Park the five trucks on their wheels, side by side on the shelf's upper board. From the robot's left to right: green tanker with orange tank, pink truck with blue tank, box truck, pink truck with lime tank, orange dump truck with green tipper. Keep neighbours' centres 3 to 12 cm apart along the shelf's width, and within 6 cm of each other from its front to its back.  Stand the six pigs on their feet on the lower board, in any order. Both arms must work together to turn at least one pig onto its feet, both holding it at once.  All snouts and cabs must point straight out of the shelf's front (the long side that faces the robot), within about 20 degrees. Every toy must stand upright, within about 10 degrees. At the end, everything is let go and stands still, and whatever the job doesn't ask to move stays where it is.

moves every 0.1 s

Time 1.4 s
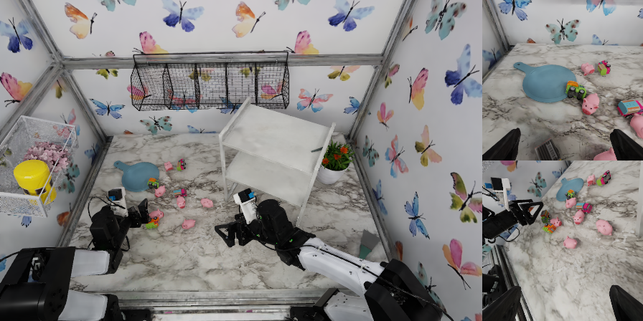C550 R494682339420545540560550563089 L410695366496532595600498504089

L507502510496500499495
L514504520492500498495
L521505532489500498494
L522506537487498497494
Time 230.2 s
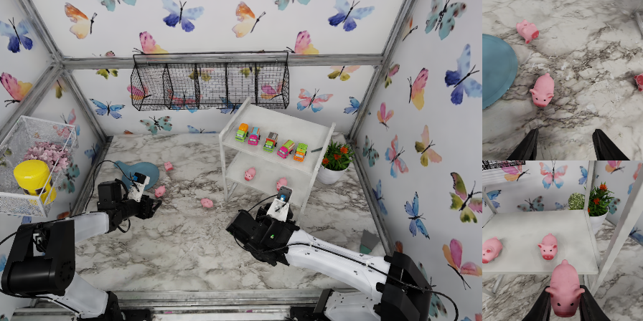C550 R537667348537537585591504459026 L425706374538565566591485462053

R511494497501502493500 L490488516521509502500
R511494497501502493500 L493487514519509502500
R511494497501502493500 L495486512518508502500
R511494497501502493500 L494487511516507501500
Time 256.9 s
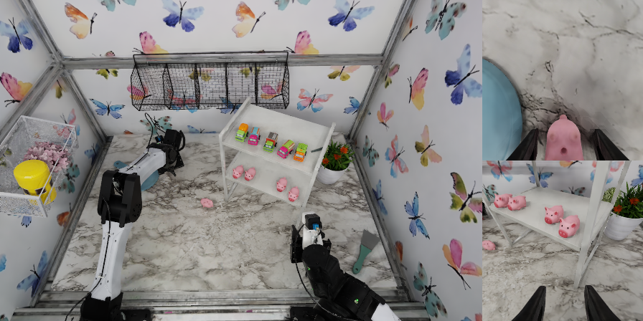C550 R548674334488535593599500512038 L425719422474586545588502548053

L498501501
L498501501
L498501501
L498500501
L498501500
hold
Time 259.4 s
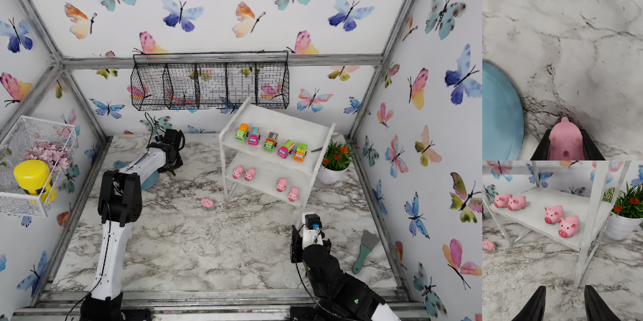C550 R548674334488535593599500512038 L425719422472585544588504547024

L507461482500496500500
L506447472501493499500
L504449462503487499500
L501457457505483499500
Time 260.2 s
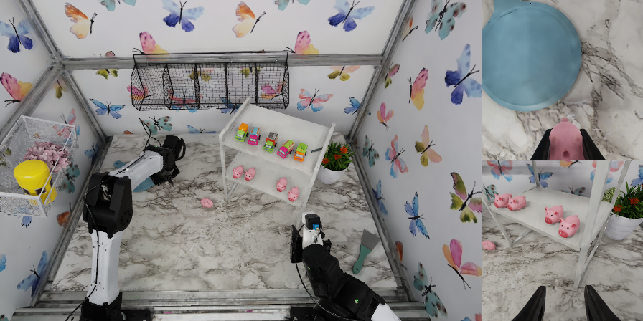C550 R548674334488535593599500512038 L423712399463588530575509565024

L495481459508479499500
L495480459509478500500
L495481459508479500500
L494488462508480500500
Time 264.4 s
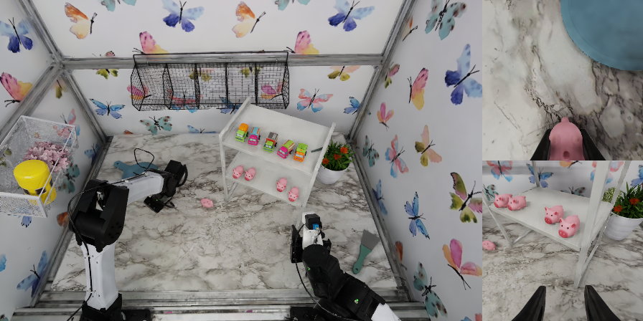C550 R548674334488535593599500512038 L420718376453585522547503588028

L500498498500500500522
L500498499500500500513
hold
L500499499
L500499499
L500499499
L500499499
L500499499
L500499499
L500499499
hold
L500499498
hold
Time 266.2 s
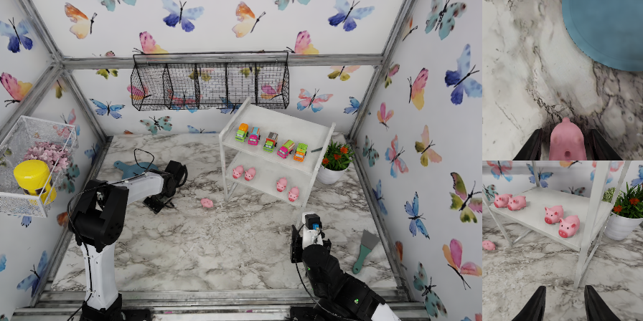C550 R548674334488535593599500512038 L420718376452585523547503588045

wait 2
L507488496
L513477493499500499500
L513472495497500493500
L510469501496499487500
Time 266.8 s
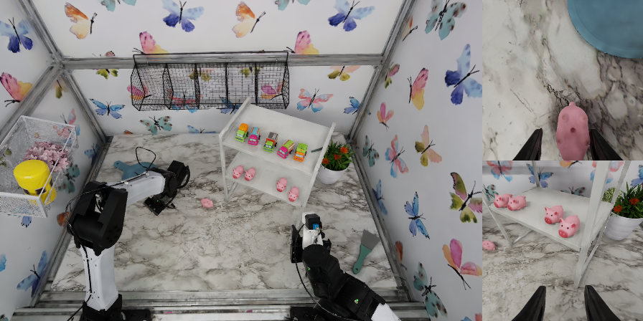C550 R548674334488535593599500512038 L423714372454587519548506587045

L503477507494498481500
L496488508490498478500
L495496507488500476500
L498500506487502475500
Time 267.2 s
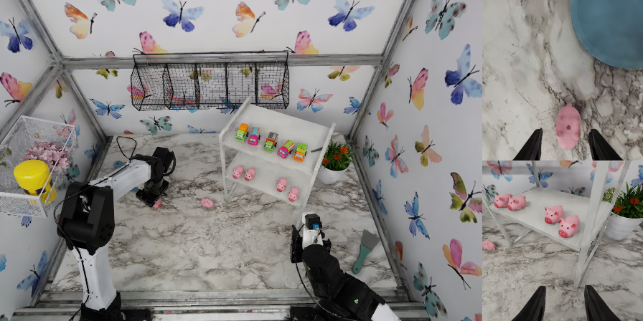C550 R548674334488535593599500512038 L421709374469594513544503590045

L501504506486504474500
L503509505485504474500
L503511504485504474500
L503511503485504475500
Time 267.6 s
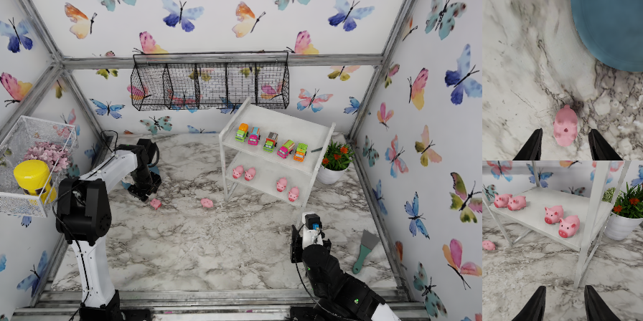C550 R548674334488535593599500512038 L418709376495600500544503590045

L505515502489504480500
L507519500492504485500
L508521498495504490500
L507520501496503492500
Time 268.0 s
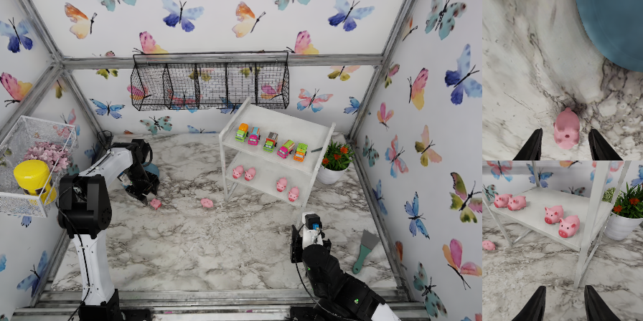C550 R548674334488535593599500512038 L418712376506600493546504589045

L505518502497502494500
L504519503498502496509
L503518503499501497509
L502519504500501498505
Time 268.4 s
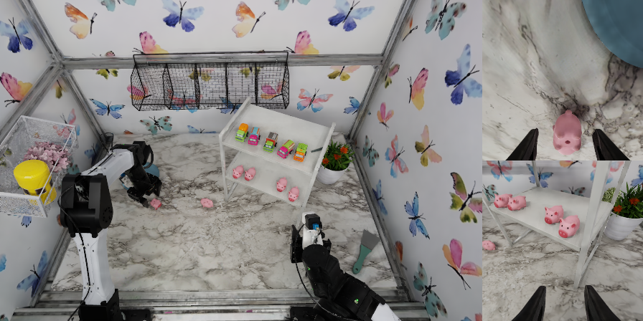C550 R548674334488535593599500512038 L419715375509599490547504588053

L503520504
L503519505
L502516505
L502514505
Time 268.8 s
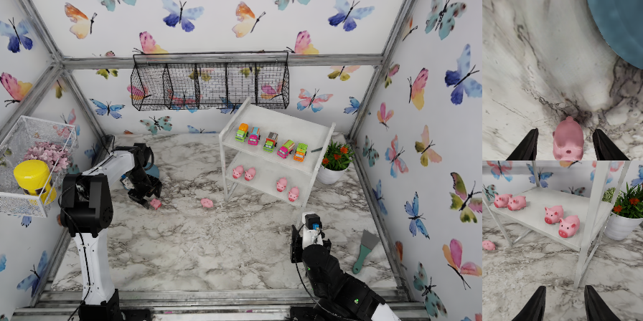C550 R548674334488535593599500512038 L419716375509599491547504588053

L502513505
L502512504
L502512504
L502512503
L502512503
L501512504
L501512504
L502512504
L502512504
L502512504
L502512504
L502512504
L502512504
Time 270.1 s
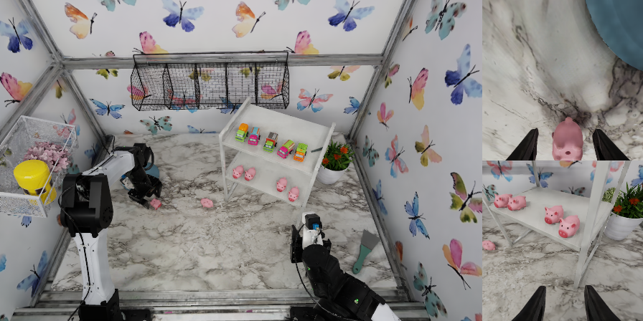C550 R548674334488535593599500512038 L419717375509599491547504588053

L501512504
L502510504
L502507504
L502506504
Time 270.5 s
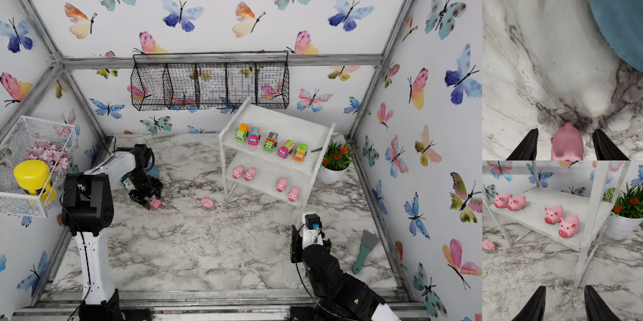C550 R548674334488535593599500512038 L419718375510599490547504588053

L501506504
L501506503
L501506503
L502505503
L502505503
L502506503
L503506502
L505506502
L504506502
L504505502
L504505502
L504505502
L504505502
L503505502
L503505502
L502504501
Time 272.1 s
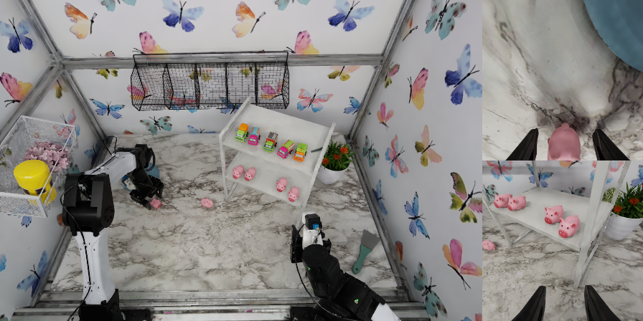C550 R548674334488535593599500512038 L420719376510599491547503588053

L501504501
L501504501
L501504501
L500504501
L500503501
L500502501
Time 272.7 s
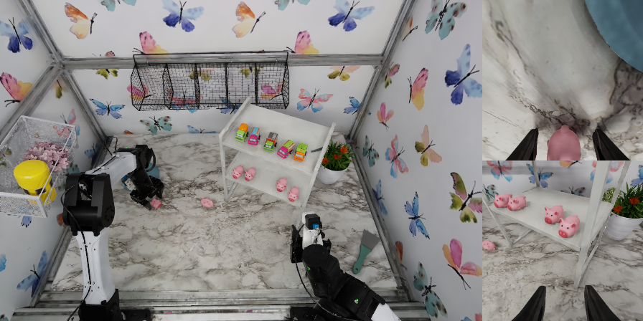C550 R548674334488535593599500512038 L420719376510599491547503588053

hold
hold
L500502501500500499468
L500502501500500499468
L500501500500500500482
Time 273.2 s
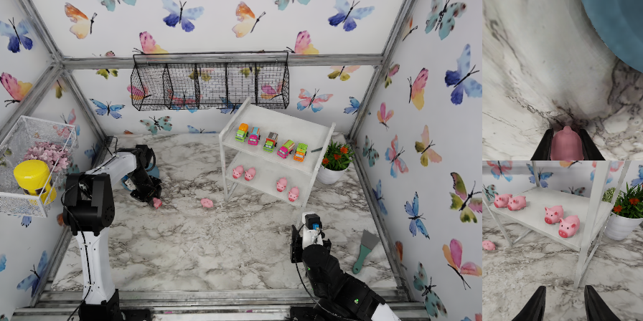C550 R548674334488535593599500512038 L421719376511599491547503588024

hold
hold
hold
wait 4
R492497500498501506531 L499488500499500500495
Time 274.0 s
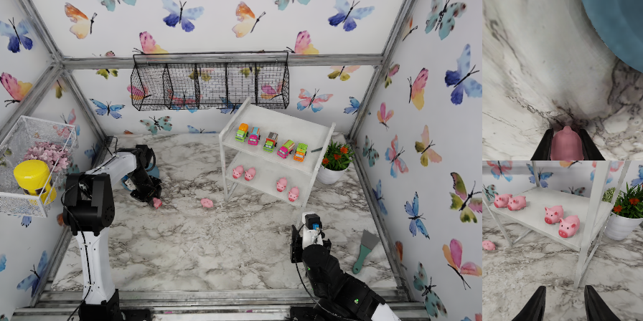C550 R548674334488535593599500512044 L421719376511599491547503588023

R484495499496501511531 L498475500499500500507
R478492499494501516518 L502461500501500497500
R478490500493502518500 L507452501504501495500
R483489501493504518500 L509450498505501494500
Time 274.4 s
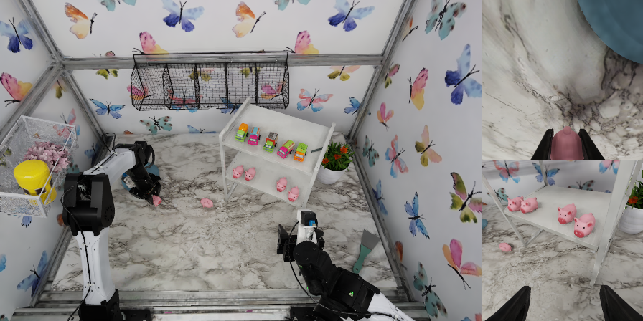C550 R542672333483539590598513513069 L421714376513599489547503588023

R480489501492504521500 L519446497511502489500
R476489500490503523500 L527444498515502484500
R471490499489501525500 L535446496518503480500
R468490500488500526500 L540451497519504478500
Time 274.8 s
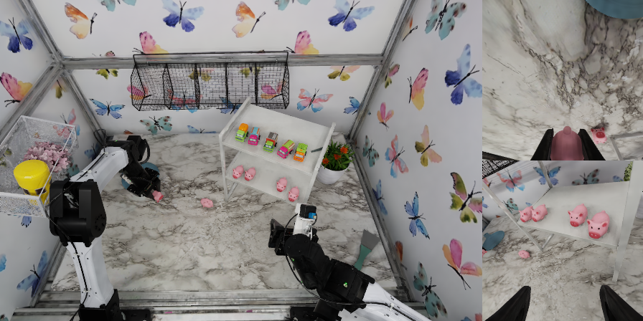C550 R535668334478543587594534508069 L428702373525597499547488587023

R467490501488500527500 L542456499520504477500
R466488502488500528500 L542456502522504476500
R465486504488500529500 L542454503522503476500
R464485505488499529500 L542451505523503476500
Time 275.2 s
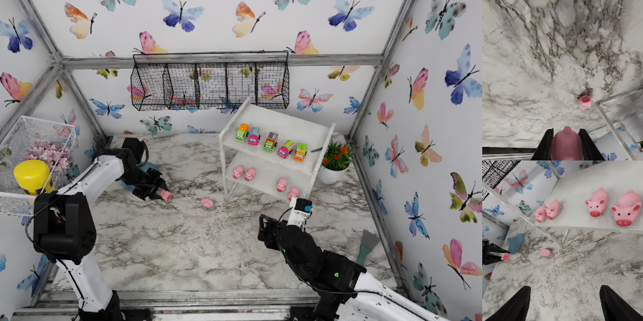C550 R526666335467547582583555502069 L439694370544589511546467582023

R464484507488499529500 L543449505523502475500
R464484509488499529500 L543449505523502475500
R463483510489499529500 L542449504523502474500
R462482511489499529500 L542447505524503474500
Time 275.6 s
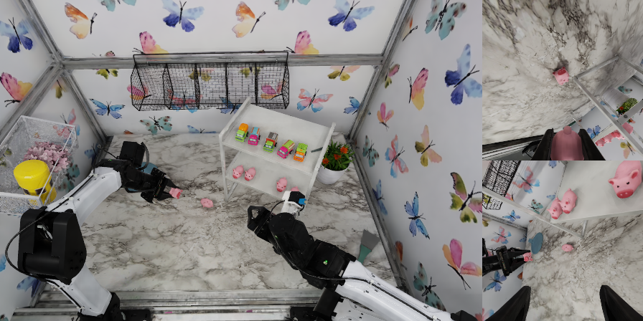C550 R517663338457547577567573493069 L450687369561576524538446575023

R462481513489499530500 L542445505524503474500
R462479515489500530500 L542442505525503474500
R463478516490499530500 L542440504525503473500
R462477516490499530500 L541438504526503473500
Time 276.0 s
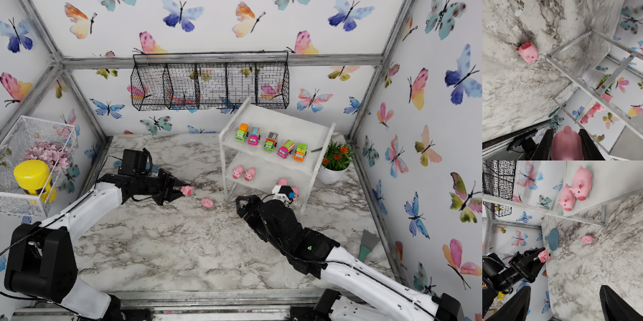C550 R507661343447545572548586481069 L462679367575558533526429565023

R463475518490499530500 L540437504526503473500
R464476518491499529500 L537436503526503474500
R472479513493499523500 L527442504523503479500
R475481511494498521500 L521444503521502481500
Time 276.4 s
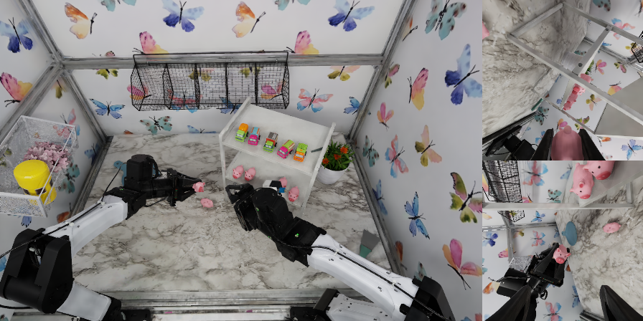C550 R498658348438540568528592472069 L472672368584538539513417554023

R478481511495498519500 L517447502519502484500
R479482512496499518500 L516452499518502485500
R481485510496499515500 L514455498517502487500
R483485508497499513500 L509460498515502490500
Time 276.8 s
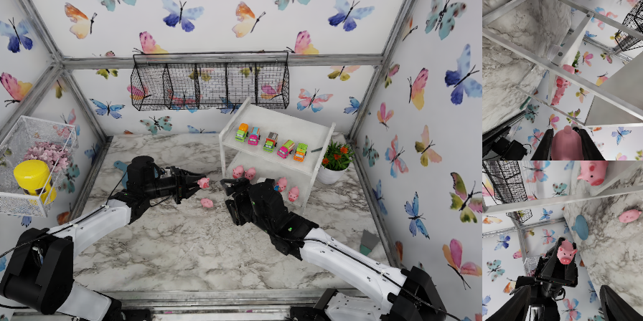C550 R494655351434535567515593466069 L477667368587527541505412548023

R486485507498499511500 L505464499513501492500
R487487507498499510500 L502468499511501494500
R488489507498498509500 L501471498510501495500
R488490507498498509500 L501473498509501496500
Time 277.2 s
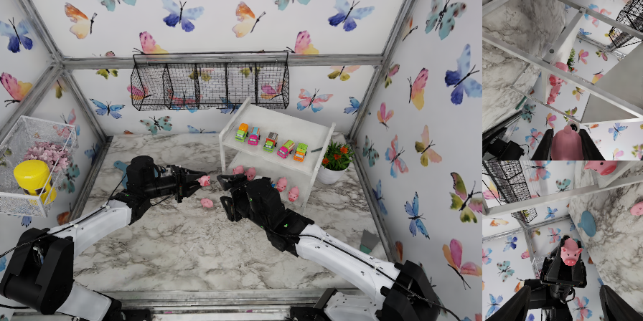C550 R491654353432531566507593463069 L477665368588524542503411546023

R489491506498498508500 L501473498510501496500
R491491504499499507500 L501473498510501496500
R493491503500499505500 L501473498510501496500
R495492502501499503500 L501473498510501496500
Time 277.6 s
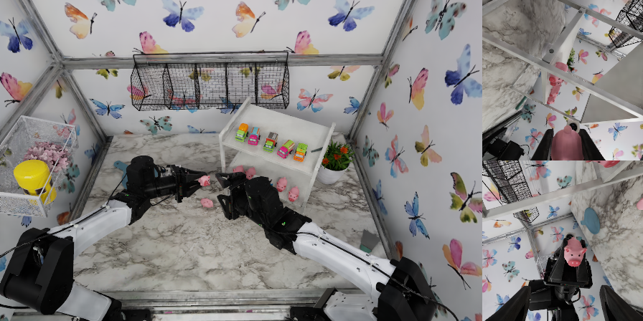C550 R489653354431530566503592462069 L477665369588524542502411545023

R495494502501498502500 L501474498509501496500
R496494501 L501476498508501496500
R495495501 L501482498506501497500
R496495502 L501488498504501498500
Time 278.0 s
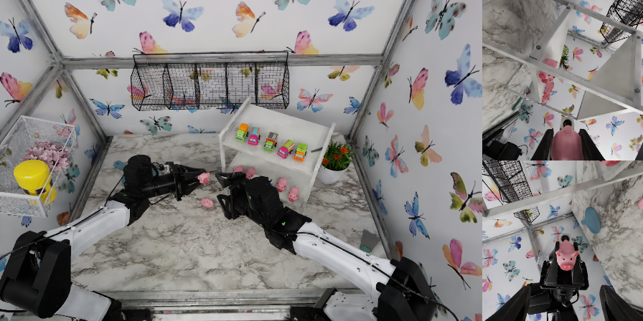C550 R489653354430529565503592462069 L477661369588520543501409541023

R496495502 L501490498504501499500
R496495502 L501490498504501499500
R496495502 L501490498504501499500
R496495502 L501490498504501499500
R497495501 L501490498504501499500
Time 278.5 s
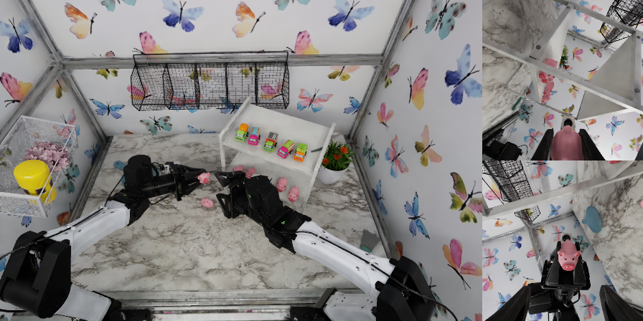C550 R489652355430529565502592462069 L477661368588520543501409541023

R498497500 L501490498504501499500
R498499500 L501491499503501499500
L501493499
L501496500
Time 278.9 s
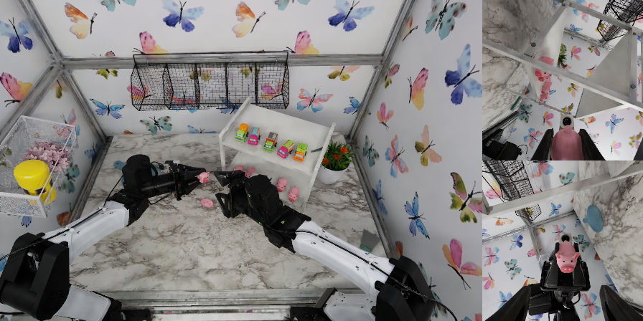C550 R488651355429528565502593462069 L477660368588519543500408539023

L501497500
L500497500
L500497500
L500497500
L500497500
L500497500
L500497501
L500497501
L500497501
R496502502499496504500 L500499500
